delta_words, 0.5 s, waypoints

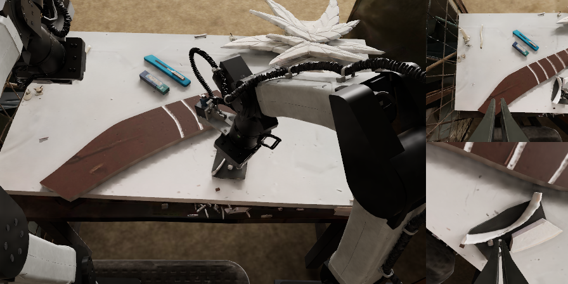R 58 668 398, -13 99 10, 65 1 76, 4. L -243 487 456, 1 89 46, 100 0 -2, 9. Camera 692, 2 84 54, 100 -2 0

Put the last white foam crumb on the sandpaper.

R right 1 down 2 near 1 tipaway 0 open 13 L right 0 close 1
